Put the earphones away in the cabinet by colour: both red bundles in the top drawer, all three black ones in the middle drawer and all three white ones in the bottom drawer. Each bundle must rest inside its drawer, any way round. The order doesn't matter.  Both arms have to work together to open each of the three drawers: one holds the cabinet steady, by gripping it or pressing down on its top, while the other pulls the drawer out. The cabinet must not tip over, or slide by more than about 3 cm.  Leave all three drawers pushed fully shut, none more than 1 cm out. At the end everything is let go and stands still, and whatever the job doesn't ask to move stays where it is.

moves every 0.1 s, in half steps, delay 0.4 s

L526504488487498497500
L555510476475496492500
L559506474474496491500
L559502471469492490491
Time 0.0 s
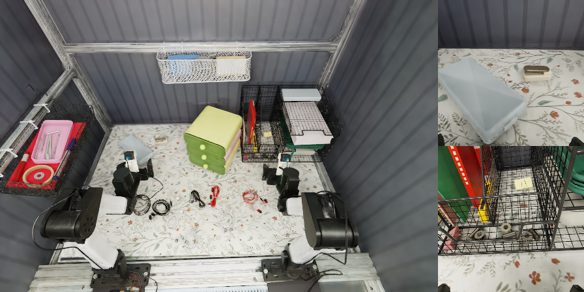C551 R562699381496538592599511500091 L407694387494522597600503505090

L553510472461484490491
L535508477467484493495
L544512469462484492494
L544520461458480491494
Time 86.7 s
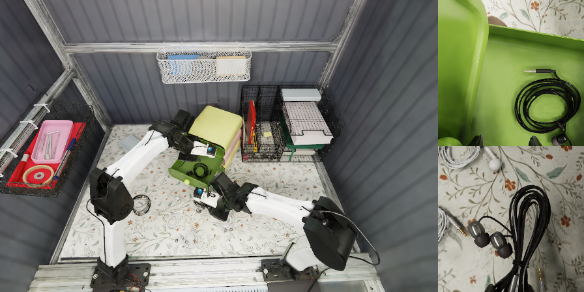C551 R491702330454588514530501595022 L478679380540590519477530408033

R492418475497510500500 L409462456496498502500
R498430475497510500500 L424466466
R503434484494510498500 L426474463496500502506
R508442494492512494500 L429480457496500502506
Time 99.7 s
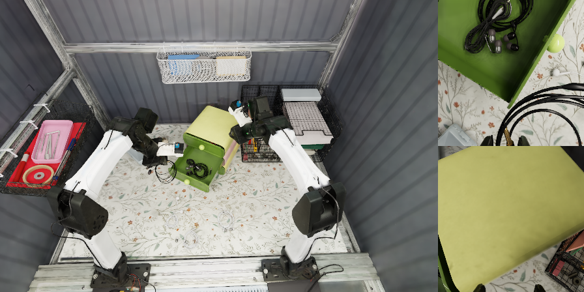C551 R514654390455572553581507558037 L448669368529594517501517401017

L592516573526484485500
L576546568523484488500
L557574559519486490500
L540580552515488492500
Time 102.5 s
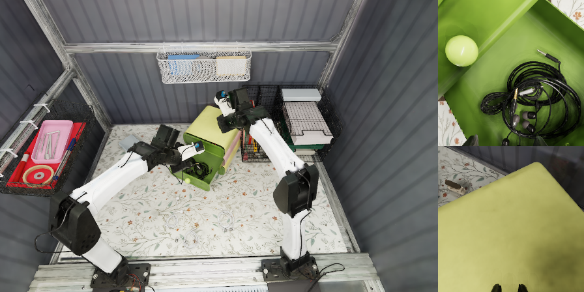C551 R500654405458569559584505555010 L468675373540579547537532413041

R488532524515510505500 L490478460527460444505
R493520515512506505500 L490488463525460443500
R496514505509504502500 L497502479524460444500
R500518494 L502506494521464447500
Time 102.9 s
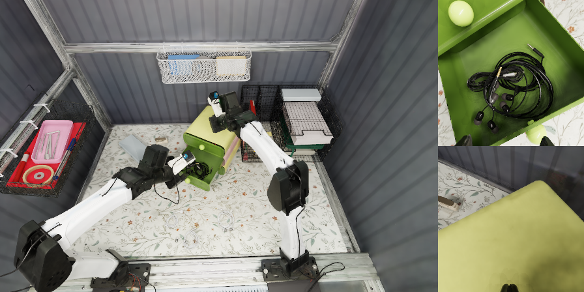C551 R494659412460564566586502550000 L463676360544568558557529423050

R502522488 L506500508522466453500
R503526487 L508490515522472456500
R505528485494500498500 L509478518522476458500
R503530484493500496500 L510472519521482463500
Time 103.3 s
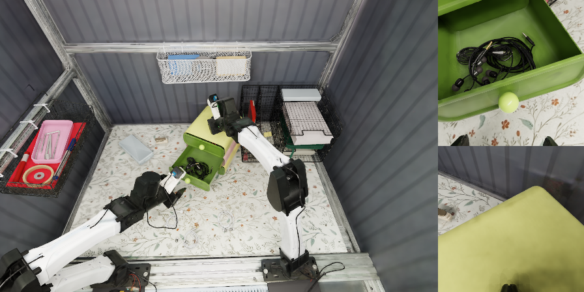C551 R493661415461558571588501548000 L460683349546556569573520435053

R504532483493500496500 L511472518519486469500
R504534483491500495500 L511476515516488472500
R504534483491500495500 L511480512514490475500
R506536481491500495500 L509482511514490478500
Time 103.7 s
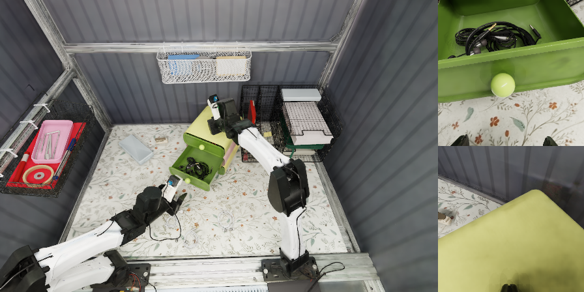C551 R492661415460556573588501547000 L459690348545548575582511444053

R506536481491500495500 L508484509513492479500
R506538481490500494500 L508484509511492481500
R506538481490500494500 L508478509511492483500
R506538481488500492500 L509474511510494485500
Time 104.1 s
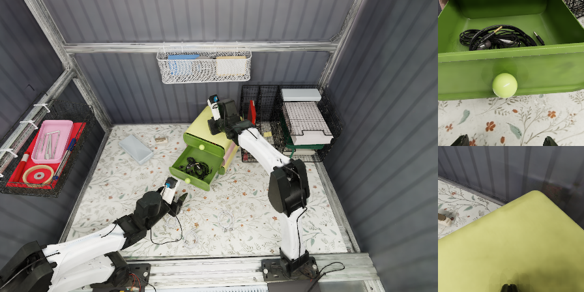C551 R492661415460555573588501547000 L460692348545542579585506448053

R506538481488500492500 L508472509510496488500
R506538481488500492500 L505476510509496489500
R506536481488500492500 L506480508508496491500
R504536483488500492500 L505480507506496492500
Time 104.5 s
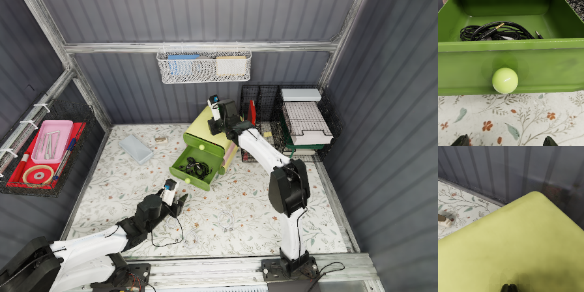C551 R492661415460554574588501547000 L460694348545539580587503450053

R505534485488500495500 L505482507506498492500
R503532487488500495500 L503486505504498495500
R502532488488500495500 L502490504
R502532491488500495500
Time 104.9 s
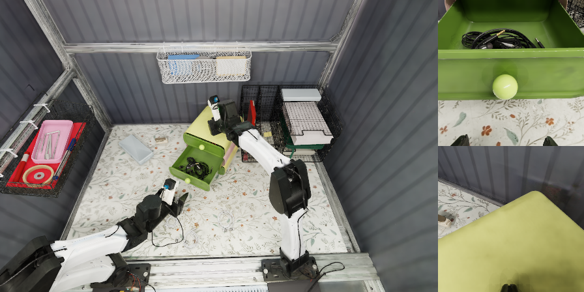C551 R493661415460554574588500547000 L460692348545537581587501451053

R502530491491498495500
R502530491491498495500
R502530491491498495500
R501530493491498495500
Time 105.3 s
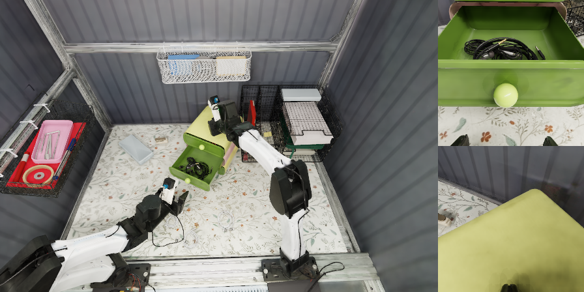C551 R493661414460554574588500547000 L461691349545534583588500452053

R501530493491498495500
R501530493491498495500
R501530493491498495500
R501530493491498495500
R501530493491498495500
R501530493491498495500
R501530493491498495500 L513502522
R501530493491498495500 L523504544
R501530493491498495500 L527504555
R501530493491498495500 L523492554507502495500
R501530493491498495500 L519482548508502494500
R501530493491498495500 L521480544510502495500
R501530493491498495500 L522480548508502497500
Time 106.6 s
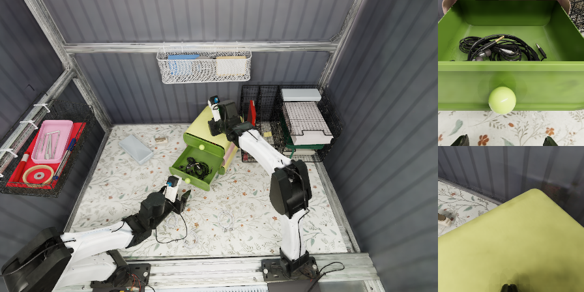C551 R493661414460554574588500547000 L463693352544538582588501452053

R501530493491498495500 L524484552508502497500
R501530493491498495500 L529484567507502498500
R501530493491498495500 L533484578507502498500
R501530493491498495500 L523484559507504498500
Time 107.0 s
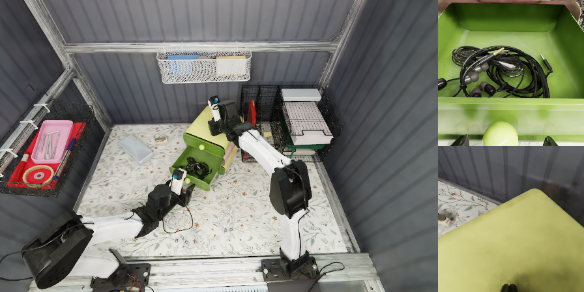C551 R493661414460554574588500547000 L467694359544537582588500453053

R501530493491498495500 L523486559507504498500
R501530493491498495500 L526490565506504500500
R501530493491498495500 L529492567506502500500
R501530493491498495500 L529492567
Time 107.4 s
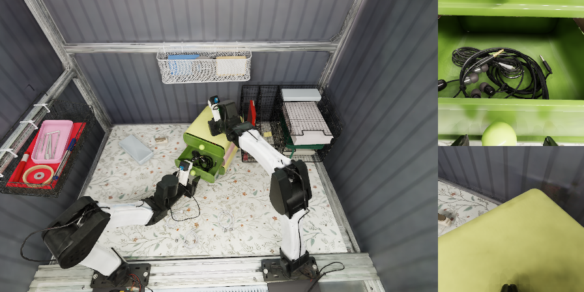C551 R493661414460554574588500547000 L472693369544536582588500453053

R501530493491498495500 L526496565
R501530493491498495500 L523500562
R501530493491498495500 L519504558
R501530493491498495500 L511508543
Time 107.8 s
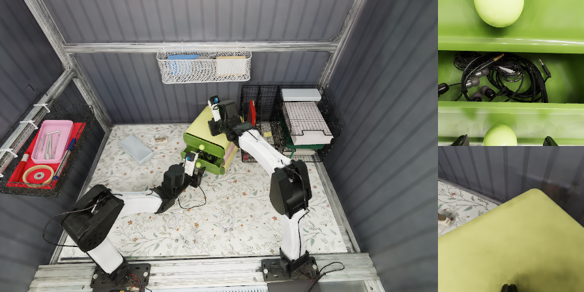C551 R493661414460554574588500547000 L477692379544534583588499453053

R501530493491498495500 L509510536499504504500
R501530493491498495500 L502510523499504504500
R501530493491498495500 L500508518
R501530493491498495500 L490516497
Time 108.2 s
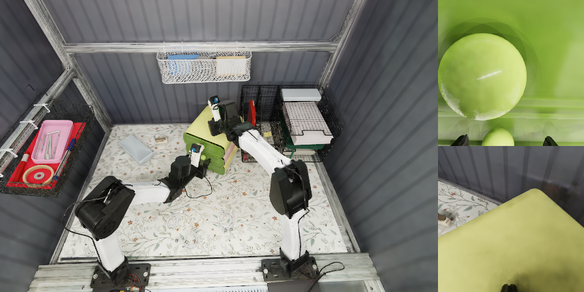C551 R493661414460554574588500547000 L482691389545532583588499453053

R500530494491498495500 L480526478
R500530494490498497500 L475550465
R500530494490498497500 L471568460
R498530493491498495500 L479548472
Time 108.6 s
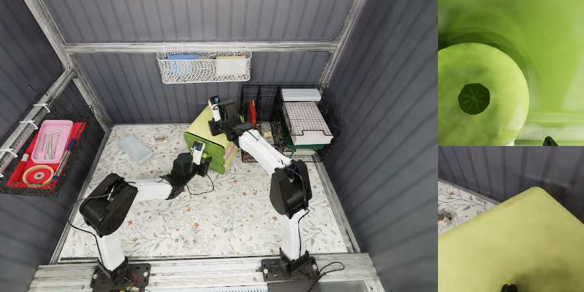C551 R493661414461554575589500546000 L483691391544534583588499453053

R498530493491498495500 L489542488506502500500
R500530494491498495500 L495538496506502500500
R500530494491498495500 L496542499
R500530494491498495500 L493542496
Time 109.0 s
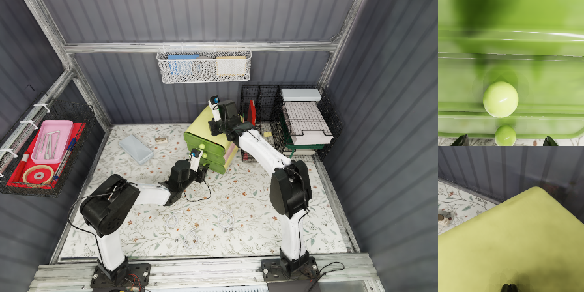C551 R493661414461554575589500546000 L480699386544536582588499453053

R498530493490498497500 L491530495
R500530494490498497500 L494522500
R498530493491498495500 L496518505
R498530493491498495500 L496522507
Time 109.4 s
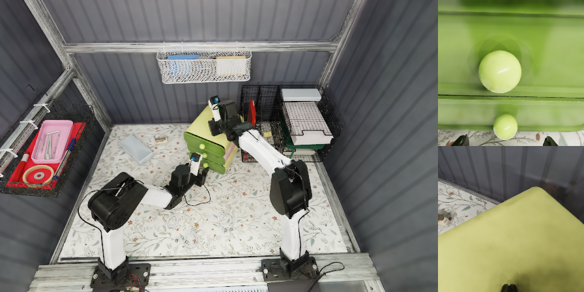C551 R493661414461554575589500546000 L480705386545535582588499453053

R500530494491498495500 L499520510
R500530494491498495500 L502514513
R500530494491498495500 L503508515
R500530494491498495500 L499504510
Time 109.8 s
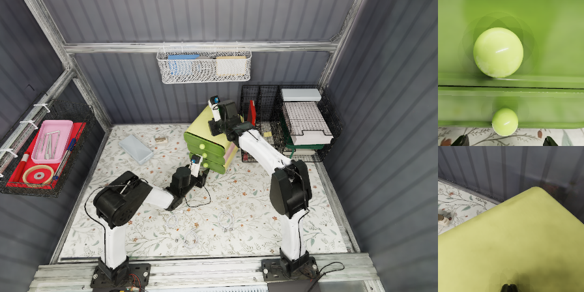C551 R493661414461554575589500546000 L480708386545535582588499453053

R498530493490498497500 L496502507
R498530493490498497500 L496502505
R500530494491498495500 L496502505
R500530494491498495500 L495502503
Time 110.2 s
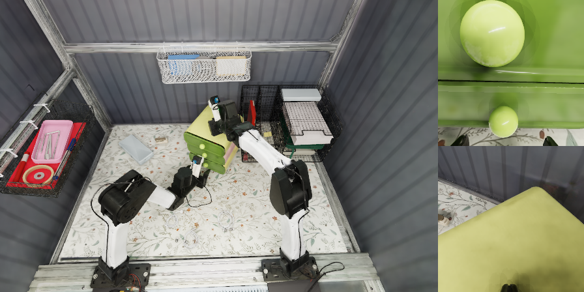C551 R493661414461554575589500546000 L481711387545535582588499453053

R500530494491498495500 L495502503
R498530493491498495500 L495502503
R498530493490498497500 L495504503
R498530493490498497500 L497504500
R500530494491498495500
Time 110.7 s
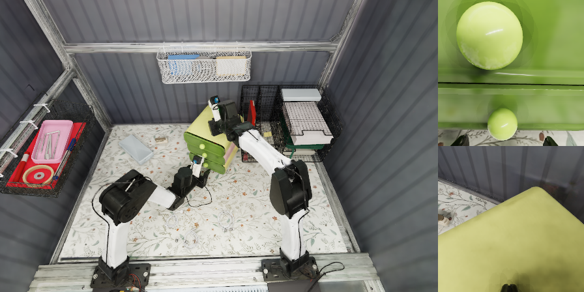C551 R493661414461554575589500546000 L481710387545535582588499452053

R500530494491498495500
R498530493491498495500
R500530494491498495500
R500530494491498495500
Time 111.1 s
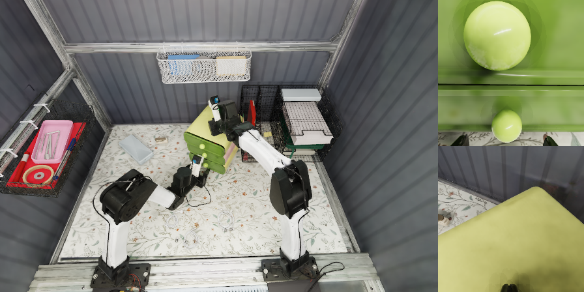C551 R493661414461554575589500546000 L480711388545534583588500452053

R500530494491498495500
R500530494491498495500
R498530493490498497500
R498530493490498497500
R500530494491498495500 L502502504
R500530494491498495500 L505502512499502502500
R498530493491498495500 L508502515499504502495
R500530494491498495500 L509502518500504500495
R500530494491498495500 L507500516500504500491
R500530494491498495500 L507500514499504502493
R498530493490498497500 L507496511500502500490
R498530493490498497500 L506496508500502500493
R498530493491498495500 L505498507
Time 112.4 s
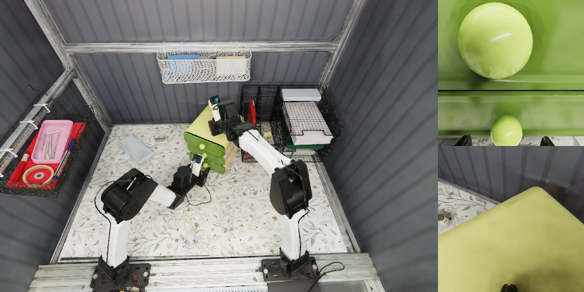C551 R493661414461554575589500546000 L481711389546534582587500451048

R500530494491498495500 L505498507
R500530494491498495500 L505498507
R498530493491498495500 L503498505
R498530493490498497500 L500500503499500502494
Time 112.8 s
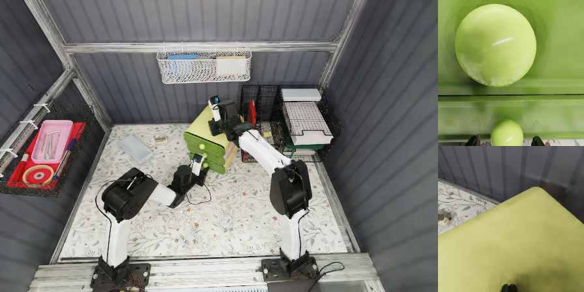C551 R493661414461554575589500546000 L481711390547534581587500450036

R500530494491498495500 L499502502499500502494
R500530494491498495500
R500530494491498495500
R500530494490498497500
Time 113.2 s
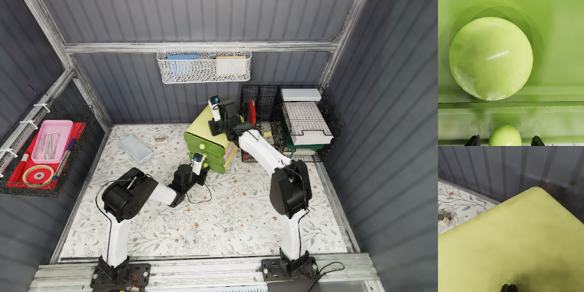C551 R493661414461554575589500546000 L482711391548534581586500450035

R498530493490498497500
R498530493491498495500 L500498500500500500470
R498530493491498495500 L500496500500500500470
R500530494491498495500 L500496500500500500478
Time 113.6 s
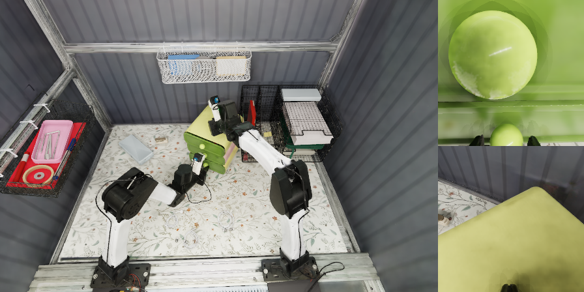C551 R493661414461554575589500546000 L482711391547534581586500449031

R500530494491498495500 L498496499500500500478
R500530494491498495500 L492496485500498500478
R500530494491498495500 L485498471
R500530494490498497500 L472498447
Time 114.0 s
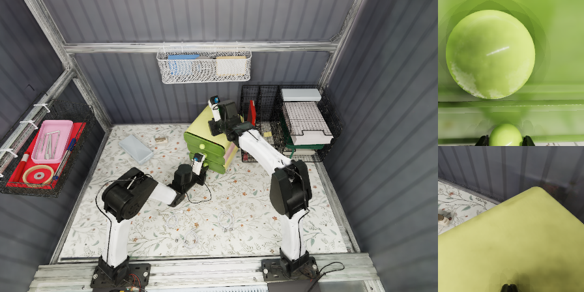C551 R493661414461554575589500546000 L482711391548534581586500449023

R500530494490498497500 L461498422
R500530494491498495500 L458498417
R498530493491498495500 L456498416
R500530494491498495500 L455498417
R500530494491498495500 L458498422
R500530494491498495500 L457496421
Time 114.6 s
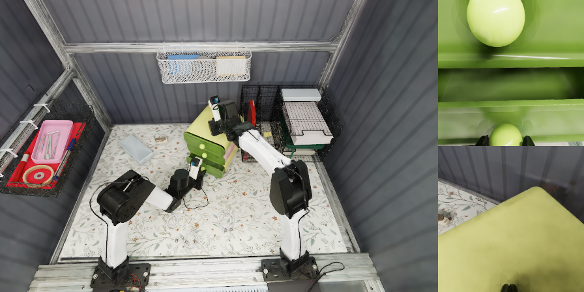C551 R493661414461554575589500546000 L478711383548534581586500449024

R500530494491498495500 L455498420
R500530494490498497500 L457496424
R500530494490498497500 L465496439
R500530494491498495500 L472496453
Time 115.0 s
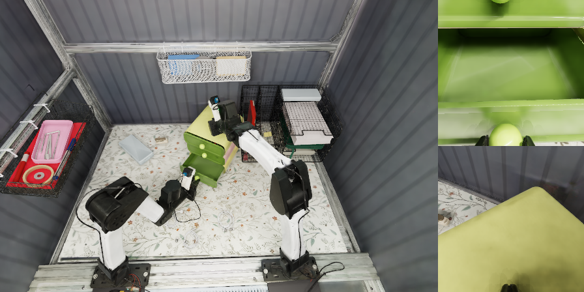C551 R493661414461554575589500546000 L472711371548534581586500449023

R500530494491498495500 L481496470
R500530494491498495500 L486496480
R498500496491498495500 L489496488501498498532
R498470499490498497500 L489496488501496498532
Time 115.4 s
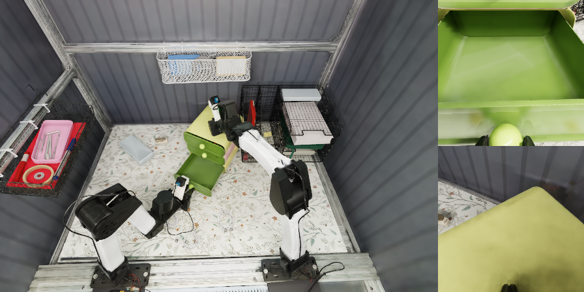C551 R493661414461554575589500546000 L467711361548535580586500448023

R499456502493498496500 L489496488501496498526
R497450479497496495507 L486484480495496503500
R495446454500494494507 L483474470486496507500
R495438432504492493507 L482468466479496509500
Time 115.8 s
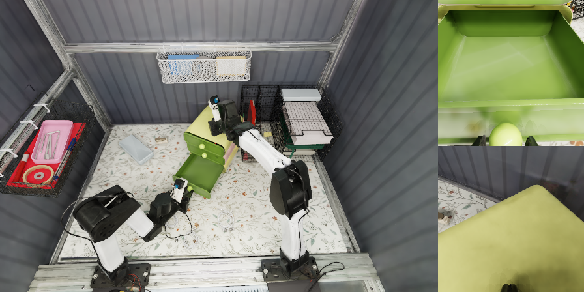C551 R494661413462557573589500546000 L465711359548535580586500448041

R494436445507492495500 L483494470478496510500
R498436443508494497508 L480526465466496518500
R501438446510494498508 L480536462461496522500
R503436434511494496505 L480514462462496520500
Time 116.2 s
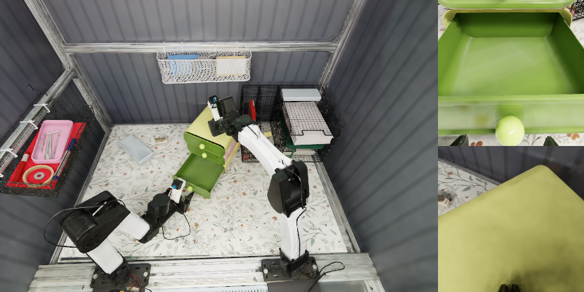C551 R494661408466567566588499547003 L464706357547535581586501450054

R497436451514494499500 L485504471473496514500
R499442452513494500508 L482514469469496515505
R501448453513494500508 L478524461463496519505
R502452442511494499505 L478514458463494519500
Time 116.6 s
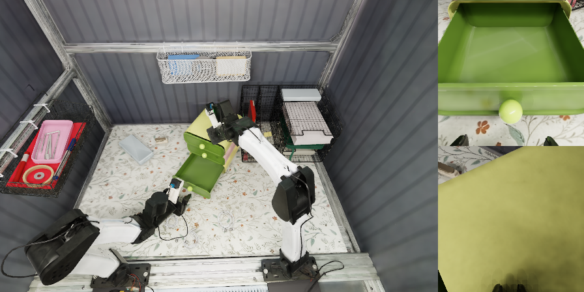C551 R495661395468574559586496551011 L461704352543546577587500451054

R498448459514494502500 L485504469473496514500
R500462460510494503508 L483508464473494514506
R504470464510494503508 L478514461469494515506
R509480452506492502505 L478510455466494516500
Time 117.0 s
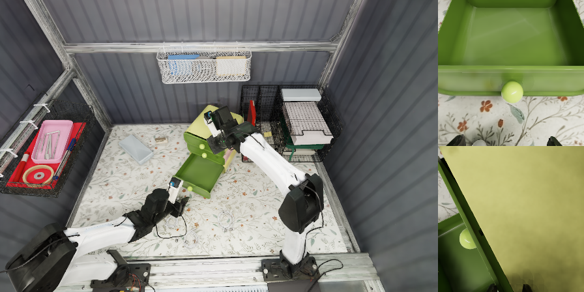C551 R496662383472580553584493554019 L459704348539558571588500452059

R493450481519494511500 L482502466474494512500
R485438493526494519508 L481504463474494512505
R484444497526492522508 L480510459471494512505
R487462491523490522505 L479508456468494512500
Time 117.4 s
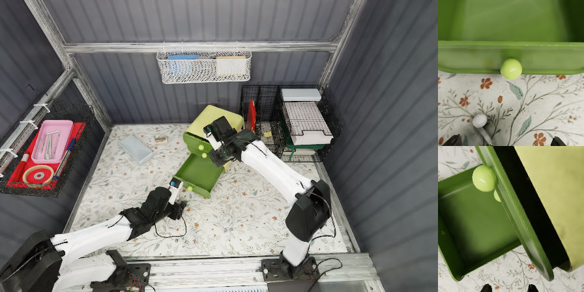C551 R500670369478588542580492559027 L457704343534569564588500453064

R476454506525492524500 L484502466474494509500
R472460511526490525508 L486504464474496509505
R468466512526490528508 L487506460470496511505
R473482504524488528500 L486508454467496511500
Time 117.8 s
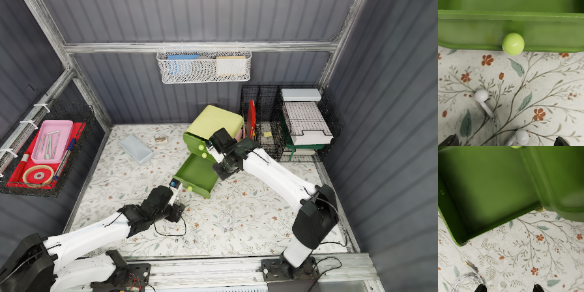C551 R504676358484593533577491563035 L454705339528578556589500455069

R462464520528490532500 L490508463471496509500
R458466525530490533500 L487512460470496511500
R455470525530490536500 L485510459466496513500
R460486516527490533500 L485506459464496514500
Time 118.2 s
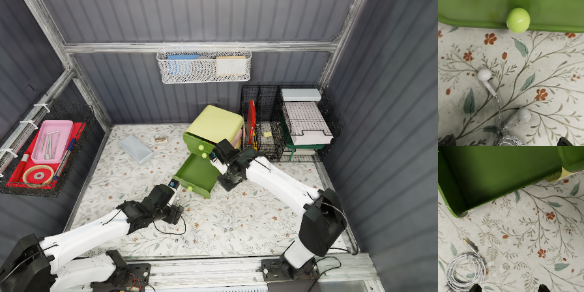C551 R509684349488596525575492566043 L452705335523585548590500457073

R454472526528492535500 L489504464471496509500
R450472528531490534500 L484504463470494511500
R450478525530490536500 L481504458467494514500
R453488518528490535500 L483498459466494516500
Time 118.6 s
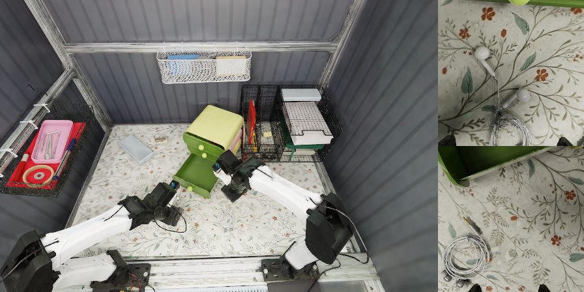C551 R513693342489598519572495569043 L451705331518591537591499458073

R450478528528492535500 L483498462471494512500
R443470536531492534500 L483502467478496510500
R438462539533492536500 L485504474484496507500
R439462537533494536500 L490502481488496505500
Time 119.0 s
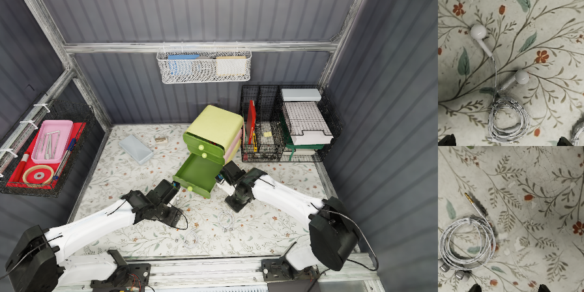C551 R516701334489598514570498571043 L450705327514595527591498459073

R441460539530494536500 L493500486489496504500
R438458545530496536500 L495500488492496503500
R437456549530498536500 L496500489492496503500
R436454551531498534500 L497500492493498502500
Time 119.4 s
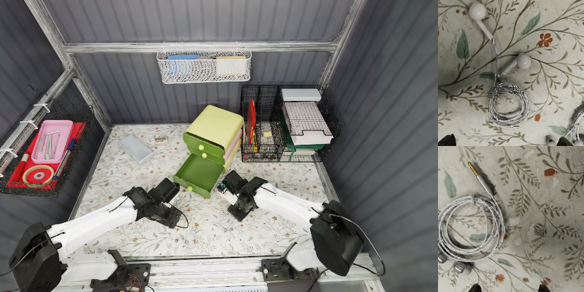C551 R518706328490599511568499573043 L448705325510597520592499460073

R436454551531498534500 L497500495
R436454551530498536500 L498500496
R437456549530498536500
R436452553530500536500
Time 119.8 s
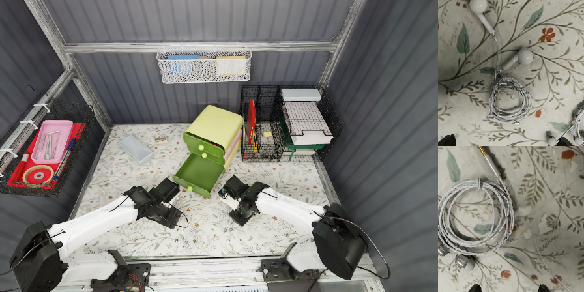C551 R520709325489599509566500575043 L448705324509598518592499461073

R432450558530500536500
R431446562530500536500
R431446562531500534500
R431446562531500534500
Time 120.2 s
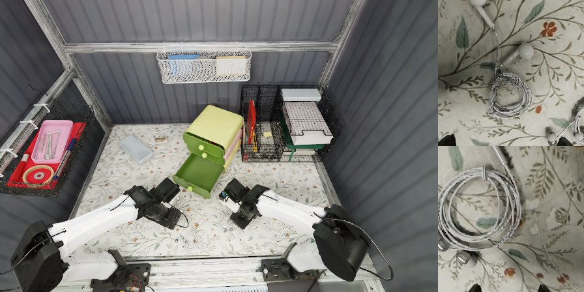C551 R520711322490599508565501576043 L447705323508598516592499461073

R433446564531500534500
R437448562530500533500
R442456556525500529500
R453466546520500522500
R467480535515502516500
